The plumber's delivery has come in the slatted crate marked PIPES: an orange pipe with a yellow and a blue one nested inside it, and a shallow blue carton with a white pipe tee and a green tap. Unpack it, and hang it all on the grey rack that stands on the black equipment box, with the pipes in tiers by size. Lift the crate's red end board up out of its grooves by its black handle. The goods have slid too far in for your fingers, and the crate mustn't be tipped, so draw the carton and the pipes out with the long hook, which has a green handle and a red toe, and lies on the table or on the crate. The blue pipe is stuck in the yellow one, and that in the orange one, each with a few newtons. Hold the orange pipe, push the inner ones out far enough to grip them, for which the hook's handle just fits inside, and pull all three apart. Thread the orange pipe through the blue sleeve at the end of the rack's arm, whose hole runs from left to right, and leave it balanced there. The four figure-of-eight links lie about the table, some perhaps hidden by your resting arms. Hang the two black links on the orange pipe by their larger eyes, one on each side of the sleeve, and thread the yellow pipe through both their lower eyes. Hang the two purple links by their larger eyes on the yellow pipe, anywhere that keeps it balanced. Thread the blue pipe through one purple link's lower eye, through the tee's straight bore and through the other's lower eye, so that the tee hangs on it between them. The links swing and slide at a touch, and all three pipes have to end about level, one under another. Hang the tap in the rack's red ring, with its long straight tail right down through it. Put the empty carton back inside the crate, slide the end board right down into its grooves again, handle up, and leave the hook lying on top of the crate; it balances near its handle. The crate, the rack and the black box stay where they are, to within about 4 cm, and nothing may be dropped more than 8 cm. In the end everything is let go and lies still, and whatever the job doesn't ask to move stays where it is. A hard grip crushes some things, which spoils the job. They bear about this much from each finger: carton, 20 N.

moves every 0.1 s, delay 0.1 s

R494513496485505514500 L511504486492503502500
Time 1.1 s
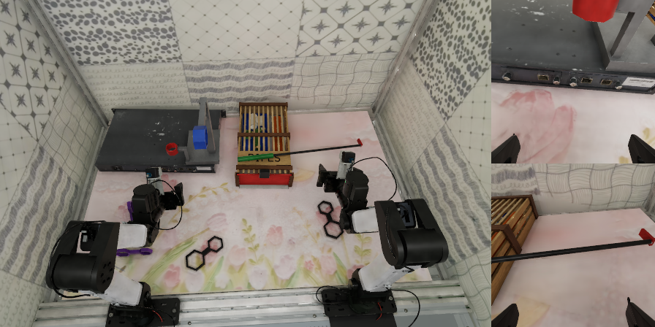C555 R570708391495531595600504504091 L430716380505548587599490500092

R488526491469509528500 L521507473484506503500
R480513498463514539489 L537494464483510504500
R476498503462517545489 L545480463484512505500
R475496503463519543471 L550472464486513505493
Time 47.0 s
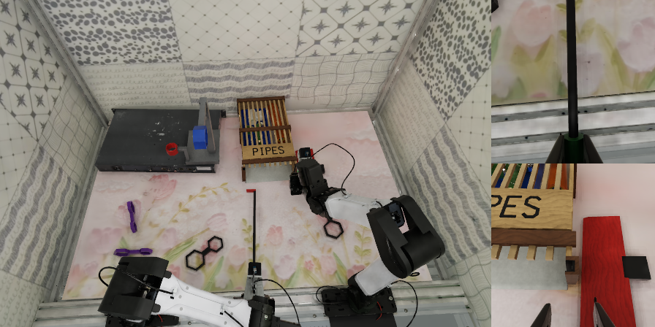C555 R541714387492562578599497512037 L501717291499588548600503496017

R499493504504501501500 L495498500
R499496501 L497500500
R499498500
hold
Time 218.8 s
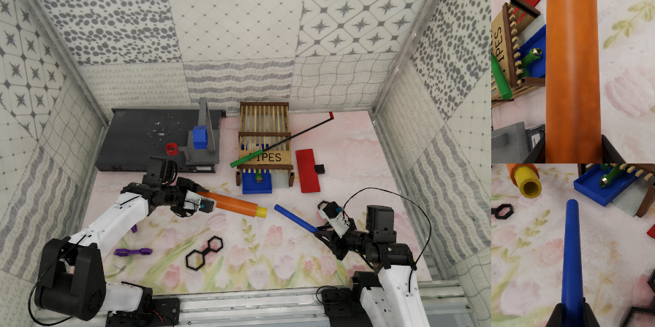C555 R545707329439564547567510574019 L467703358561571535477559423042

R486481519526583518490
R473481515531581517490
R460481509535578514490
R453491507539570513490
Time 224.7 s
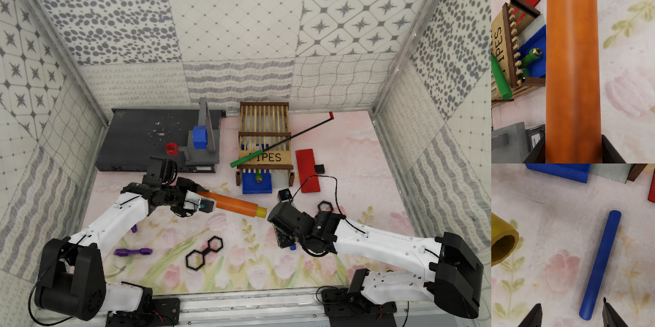C555 R523708336477587543593506537053 L467703358561571535477559423042

R455467510510443534500
R459465514519447535500
R466472512525452533500
R472477510529458530500
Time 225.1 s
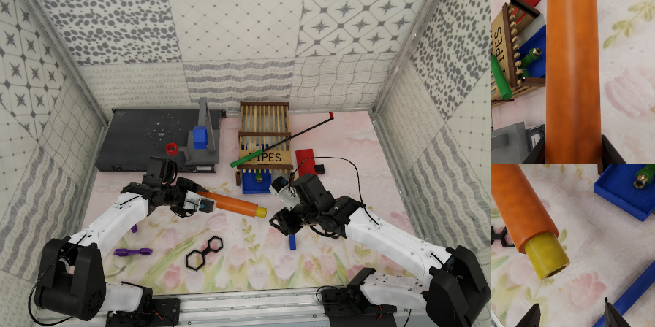C555 R517701342437574525561526575055 L467703358561571535477559423042

R476483507527464526500
R480485507525469523500
R483485504519477518500
R486485501514484514500
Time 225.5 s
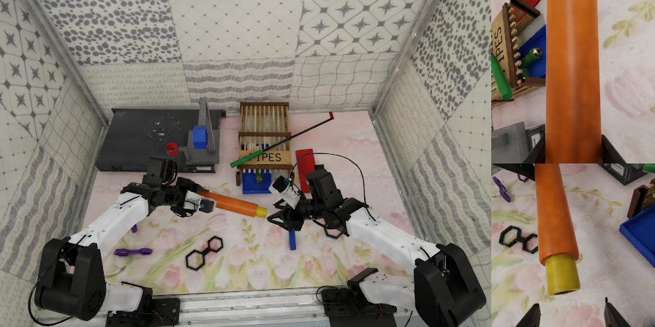C555 R514701344421559520538522590055 L467703358561571535477559423042

R488486498510488510500
R491490498507491508500
R494494497504493507500
R495495497503494506500
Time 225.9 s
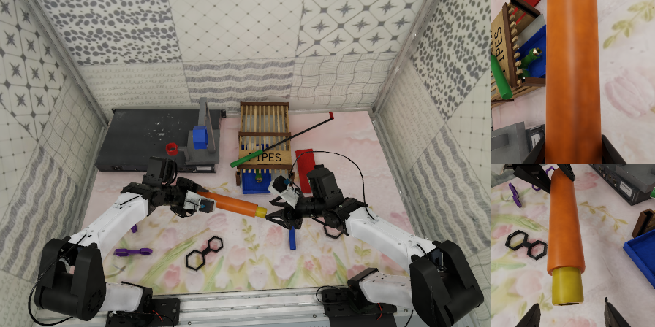C555 R512699344416552517530516594055 L467703358561571535477559423042

R496496498502495505500
R497497498501497504500
R498498499501498503500
hold
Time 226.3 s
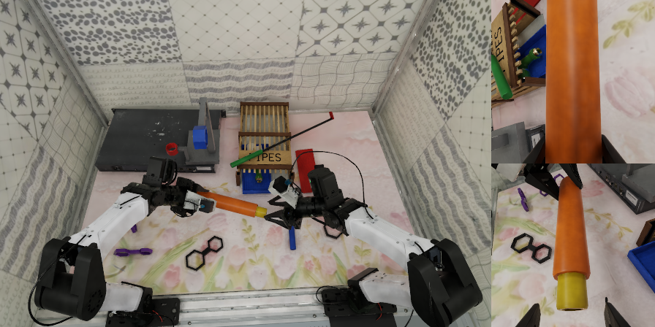C555 R512698344413548515525516595055 L467703358561571535477559423042

hold
hold
hold
hold
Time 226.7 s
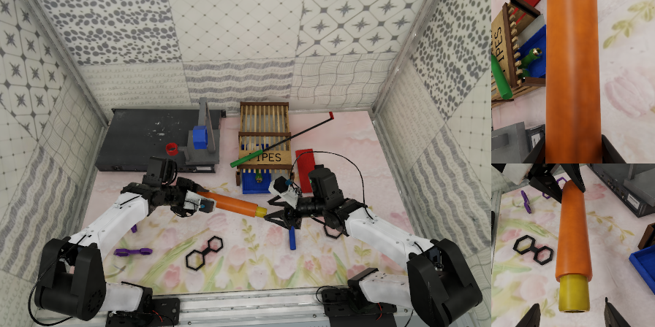C555 R511697343413547515524516596055 L467703358561571535477559423042

R495504503500501500496
R490506505
R488507506501502501500
R489506505501502500495
R490505504502502500495
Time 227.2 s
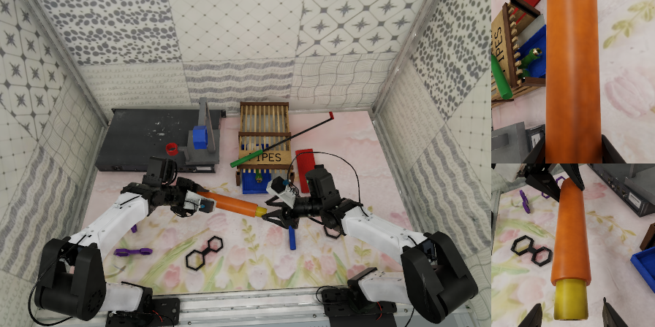C555 R509700344412546514524517596050 L467703358561571535477559423042

R491504505
R492506503
R492506503500502499500
R493505502
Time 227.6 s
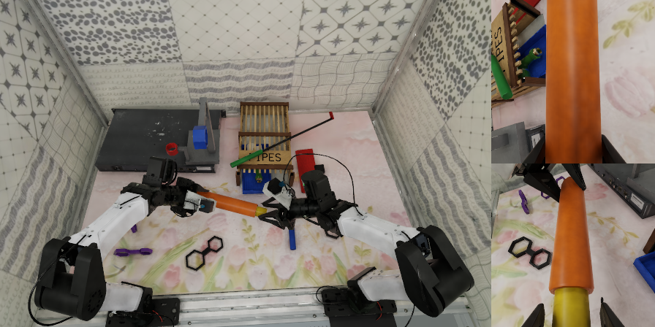C555 R507702345412546514524516596048 L467703358561571535477559423042

R495503503
R497501503
R498501502
R498501502
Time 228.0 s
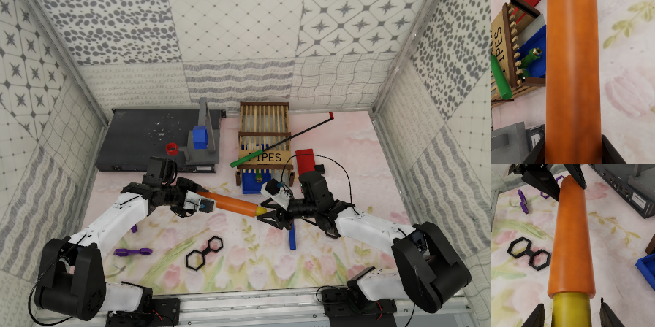C555 R506702345412546514524516596048 L467703358561571535477559423042

R498501501
R499502501
hold
hold
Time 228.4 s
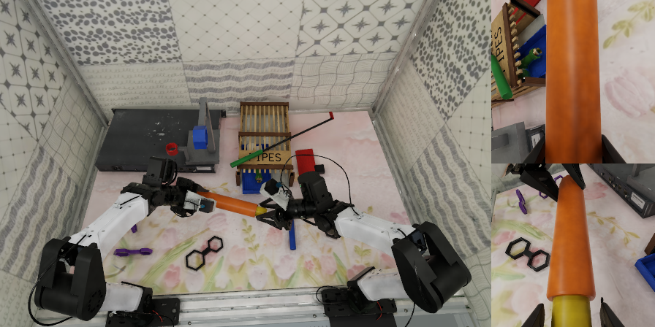C555 R506702345413546516526516595048 L467703358561571535477559423042

R500500500500500500460
R500500499500499500460
R500500500500499500471
R500500500500500500471
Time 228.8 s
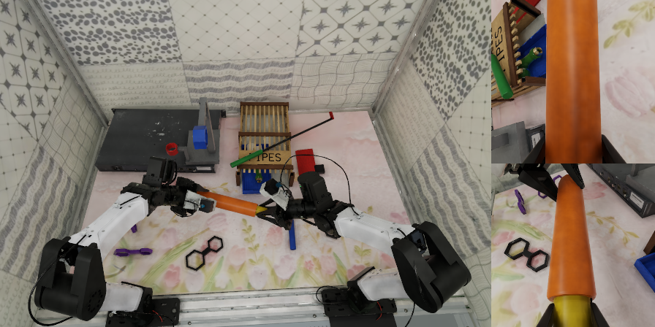C555 R506702345413546516526516595030 L467703359561571535477559423042

R500500500500500500471
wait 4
R510502492499498500490
R519504485498496499490
R531505477497494499490
R540505472497494499490
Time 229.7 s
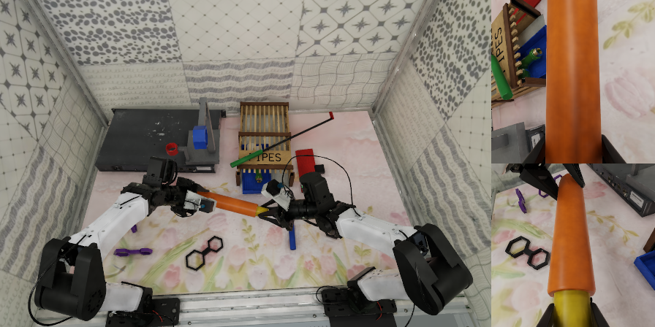C555 R509702344413546515525515596030 L467703358562570535477559423042

R531505475496494500490
R532505473496494500490 L498502501
R534506472496494500490 L497502502
R528505473496494500490 L497502502
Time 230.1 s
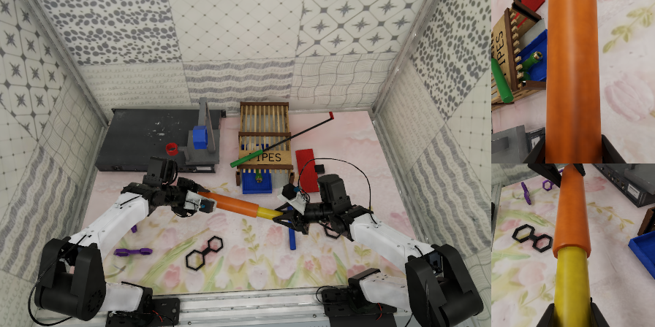C555 R519702341413546514524515596030 L468703358563570534477559423042

R529504471497495501490 L497502502
R529502472498495501490 L498501501
R525501474497495502490 L498501502
R522499477497496502490
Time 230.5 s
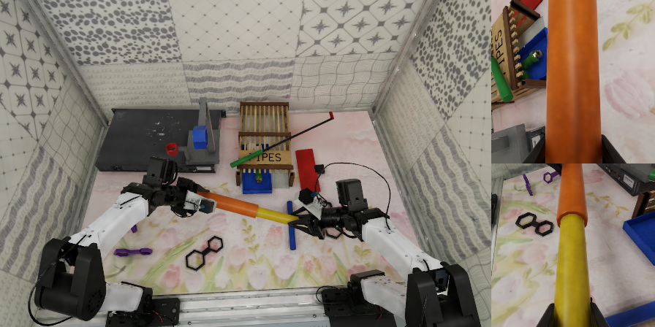C555 R531704337413547515524514596030 L467703358562571535476559423042

R519496481498496503490
R519494484498497503490 L501499502
R516492486499497503490 L501499501
R512491489499498503490 L502498500
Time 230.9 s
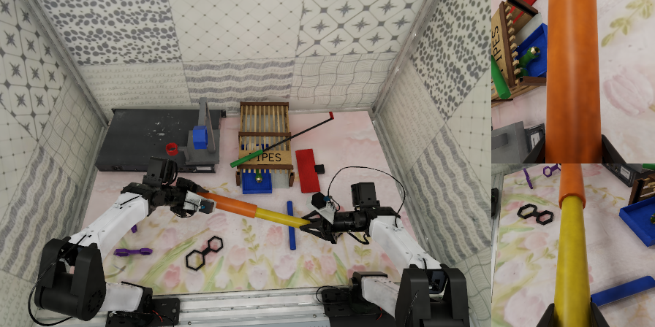C555 R537705335413548515525514596030 L467704358560571535475559423042

R509491490499498503490 L502498500
R507491492499499504490 L502499500
R506490494499499504490 L502499500
R506489496500500504490 L502500498
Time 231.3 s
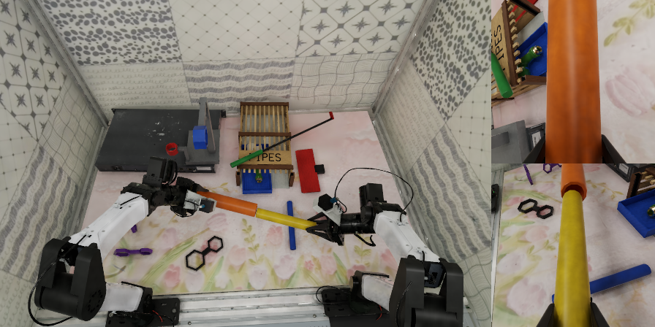C555 R542705334414549515525515596030 L467703359561571536477560423042

R506487497500500504490 L501500497
R504487497500500504490 L501501497
R501488497500499505490 L500501497
R499488497500499505490 L500501498
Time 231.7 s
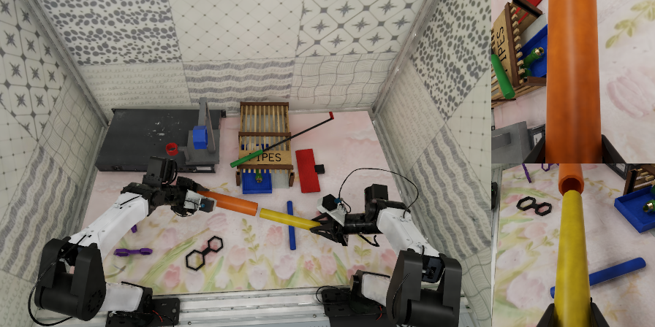C555 R544705334414549515525514596030 L467703359562570536477560423042

R498488497499500505490 L500502498
R498487498499500505490 L500502498
R498487499499501505490 L500502498
R498488499499501505490 L499502498
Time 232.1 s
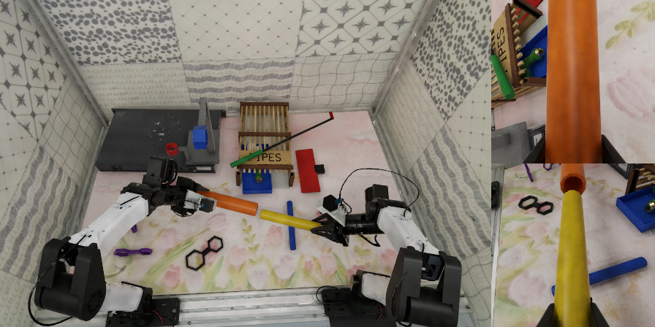C555 R544705334414549515525514596030 L467703359562570536477560423042

R497491498499500504490 L500502498
R497494498500500503490 L500501499
R498496500 L500501499
R499498500
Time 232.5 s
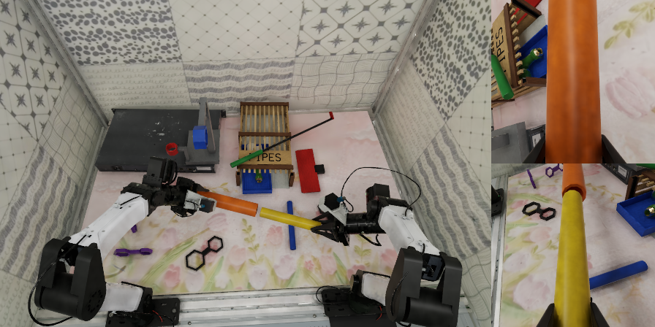C555 R544702333413546515524516596030 L467703359562570535477559423042

hold
hold
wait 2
R511502499501502499490
R521503498502503498490
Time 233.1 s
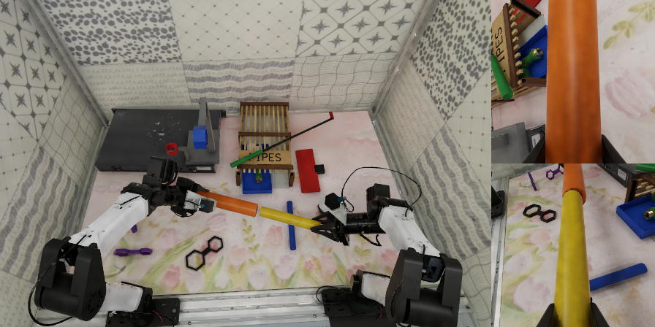C555 R544702333412546515525515596030 L467703358562570535477559423042

R543507513503517496490
R558511526503529495490
R568512533504537493490
R572514535504540492490
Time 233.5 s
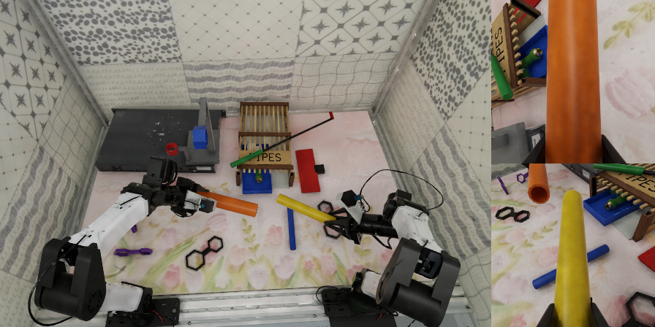C555 R560703341422546541551510585030 L467703358562570535477559423042

R574514535504542492490
R579513536505544491490
R581509537506544490490
R584505537508545489490
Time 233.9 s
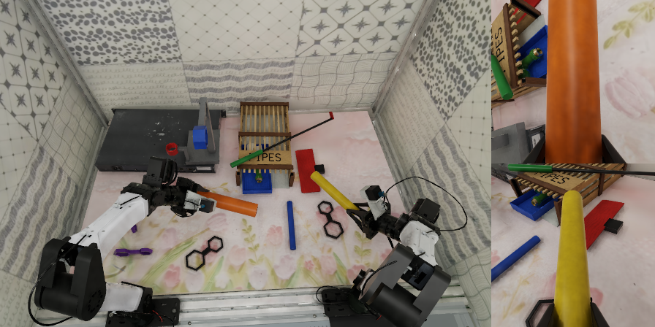C555 R577706350444547568579505561030 L467703358562570535477559423042

R571512531508537489490
R559520525508531489490
R538531516505520492490
R524535508503512493490
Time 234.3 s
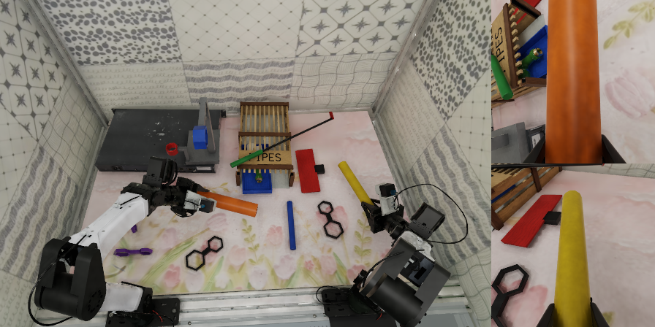C555 R592716357470547583595502533030 L467703358562570535477559423042

R516528505502507493490
R513522504502505493490
R512514504502504493490
R510511503502504494490
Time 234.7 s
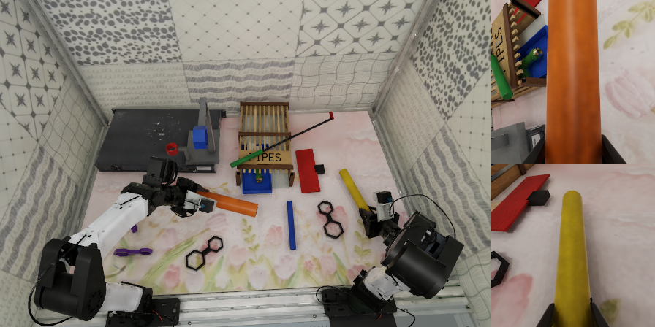C555 R593725357471548583595505530030 L467703358562570535477559423042

R510506503502504494490
R509503502501504494490
R509501502501504494490
R508501501501504494490
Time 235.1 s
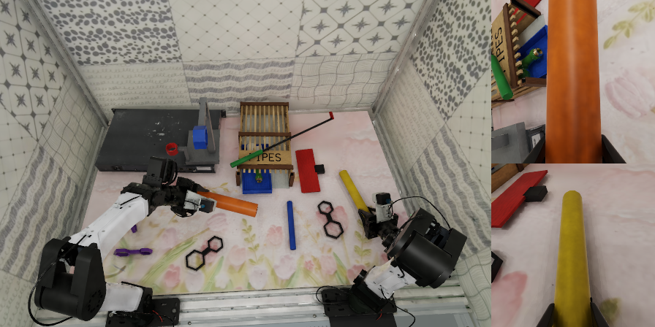C555 R593726358472548583595504530030 L467703358562570535477559423042

R509501501501504494490
R508501501500504495490
R508501501500503495490
R506501501500502496490
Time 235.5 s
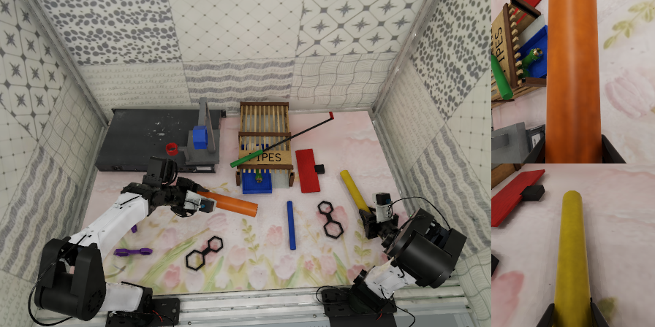C555 R594727358474548584596502529030 L467703358562570535477559423042

R504500501501502497490
hold
hold
hold
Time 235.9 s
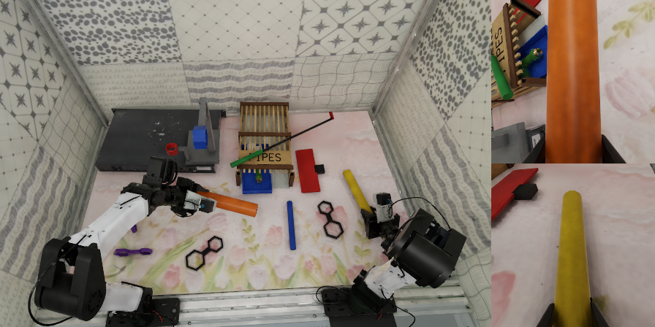C555 R595727358478548585596498526030 L467703358562570535477559423042

R499500500500499501521
R499501500499499501521
R499500500499499501519
hold
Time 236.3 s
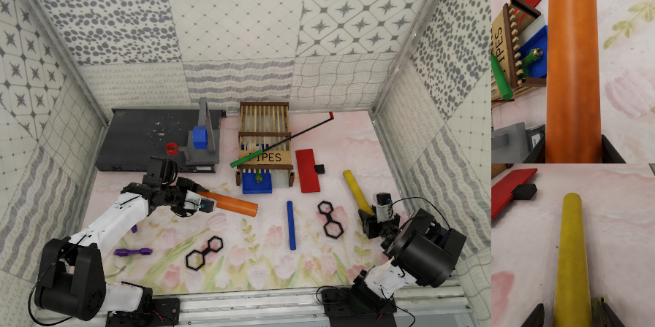C555 R595727358478548585596498526049 L467703358562570535477559423042

hold
hold
hold
hold
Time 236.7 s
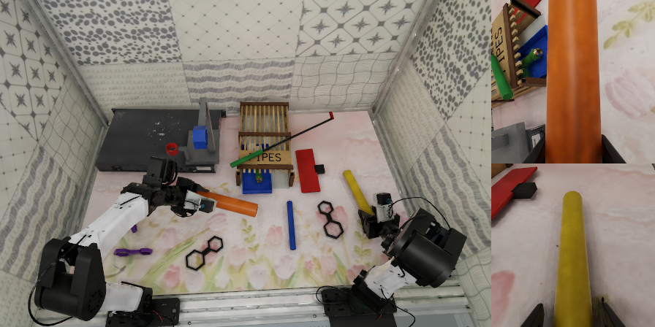C555 R595727358477549584596499526049 L467703358562570535477559423042

hold
hold
R500498501
R500498501
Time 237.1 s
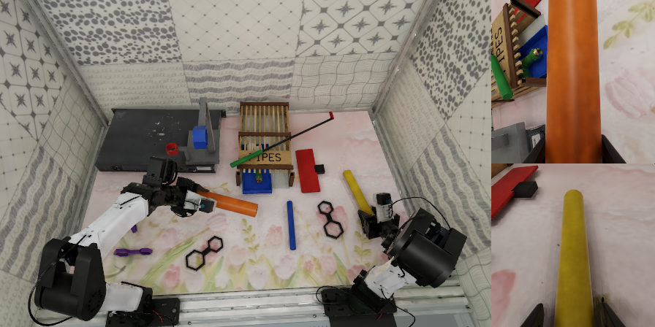C555 R595727358477549584596500527049 L467703358562570535477559423042

hold
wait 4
R496496496497501503500
R492493492494501507500
R494484491492503508500
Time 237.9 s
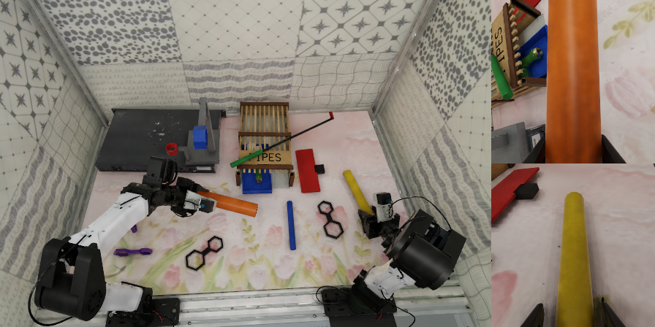C555 R595726358477549584596499527049 L467703358562570535477559423042

R497481490489506510500
R480484494480509514500
R464489498471512517500
R445495504465511519500
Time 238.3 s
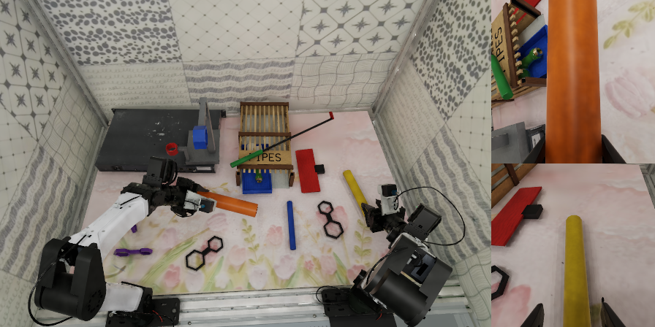C555 R589712360475553581596504527049 L467703358561570535477559423042

R442500505461513519500
R443504505460515515500
R445504506460516511500
R447504509463516504500
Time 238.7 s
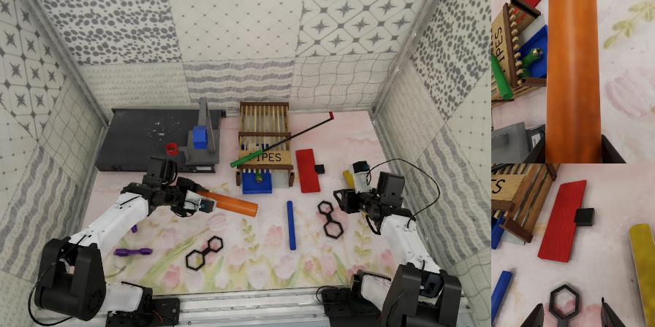C555 R568706365464568564593524526049 L467703358561570535477559423042

R449503512465516498500 L500500499
R449510514470516491500 L491500499499499500490
R449516515474515487500 L482501498499497500490
R450524514479514482500 L470500499499494500490
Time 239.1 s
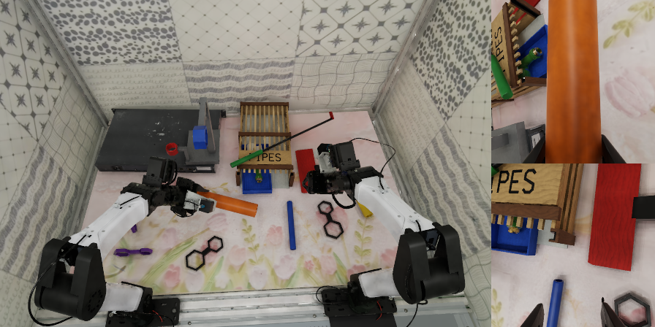C555 R540704372466586539594530515049 L465704359561571536478559422042

R451526515483512479500 L464499498500492500490
R449524517488510478500 L462496498500492499490
R447522520491508478500 L462496498500492498490
R453519519494506480500 L467496498500493497490
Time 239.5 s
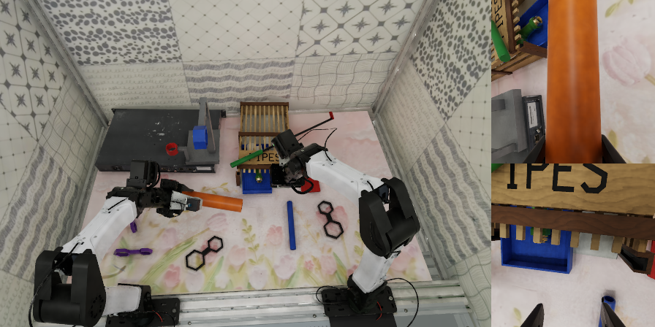C555 R515711378481594527598517511049 L451704360554572544487559420042

R460518517496506481500 L473497496500495497490
R485515508497506484500 L487497495500499497490
R505512501497506487500 L498497495500501497490
R518511496497506489500 L504497495499503496490
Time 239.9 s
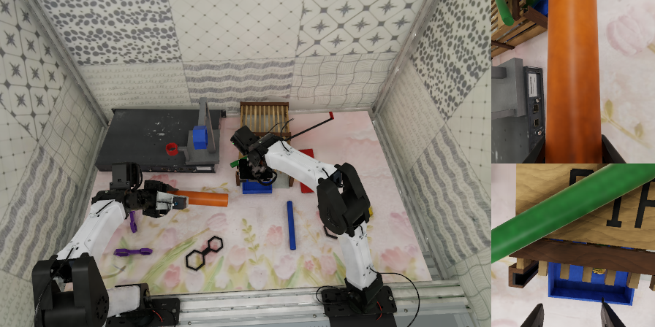C555 R500713383488596526599510511049 L444704360550572548492559420042

R517509498499505491500 L505497495499502496490
R514507501500504492500 L505497495499502496490
R513507502500503492500 L504497496499502497490
R511507501500502493500 L504497496500502497490
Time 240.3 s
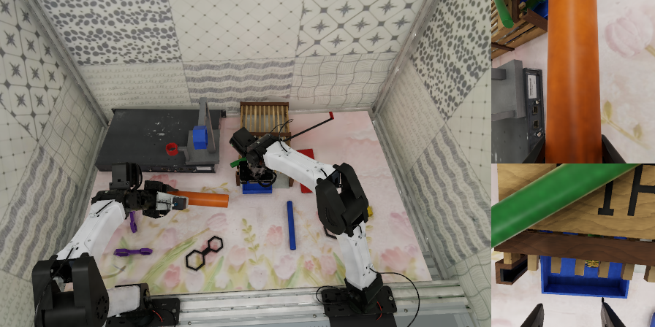C555 R502714382492597524599506508049 L444704360552572547492559420042

R508506501500502495500 L502497497
R505504501 L501498499
R502502501
hold
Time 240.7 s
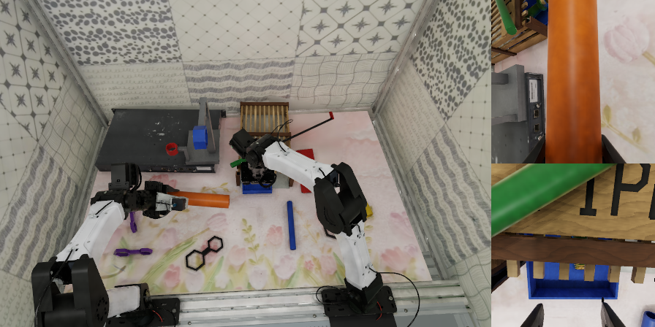C555 R504715382498597525600500506049 L445703359554570547492560420042

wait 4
R499504501
R499508502501500501500
R499511503
R501513501
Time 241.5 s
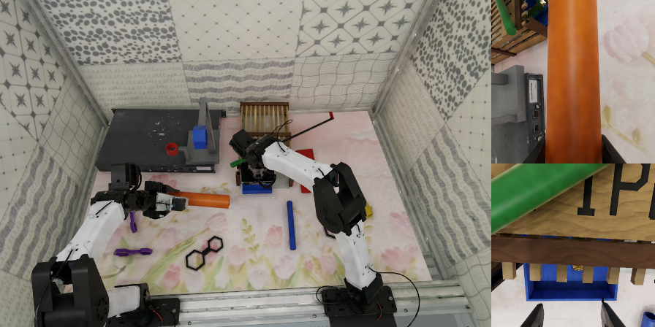C555 R504716382498597525600500506049 L445703359554570546492559420042

R502515500
R503516499499501500500
R503515499
R503514499
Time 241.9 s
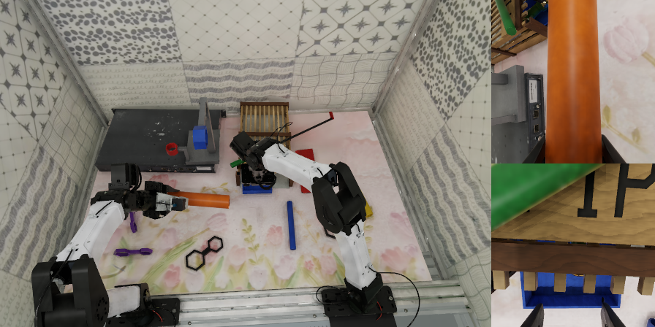C555 R505719382498597525600501506049 L445703359554570546492559420042

R503511498
R502508498
R501507498
R501506498
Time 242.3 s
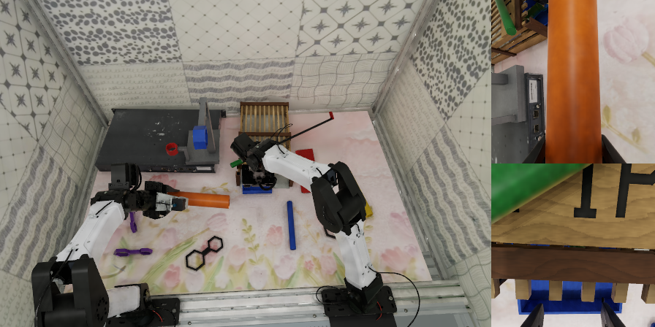C555 R505720383498597525600501505049 L445703359554570546492559420042

R502506498
R501505498
R501503499
hold
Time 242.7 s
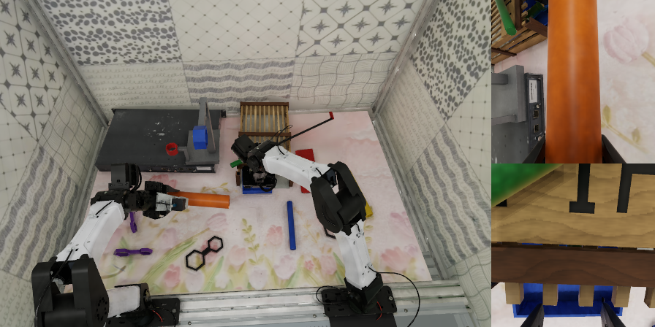C555 R506722382499597525600500505049 L445703359554570546492559420042

hold
hold
R500502499
R499504499
R499507499
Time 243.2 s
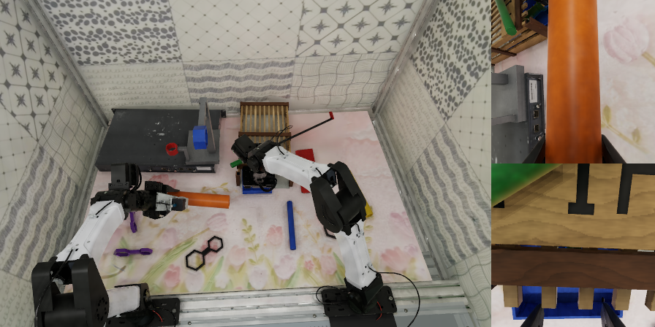C555 R506722382498597525600500505049 L445703359554570547492560420042

R499508500
R499508499
R499509500
R499509500
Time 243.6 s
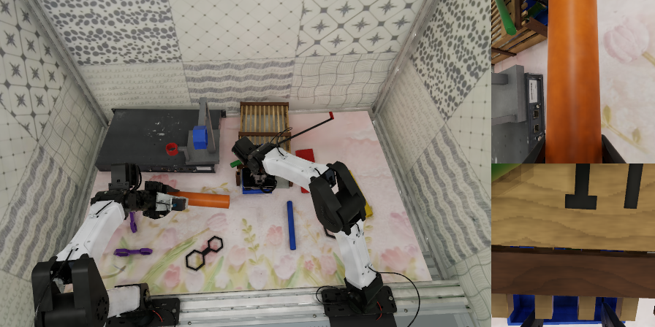C555 R506724382498597525600500505049 L445703359554570547492560420042

R498508500
R499508500
R498507500
R499505500
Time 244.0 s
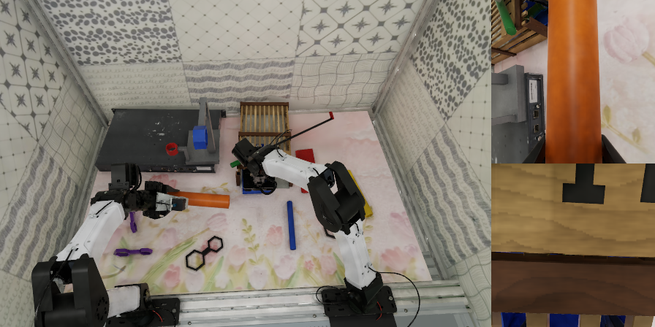C555 R506726382498597525600500505049 L445703359554570547492560420042

R499504500
R499502500
R499502500
hold
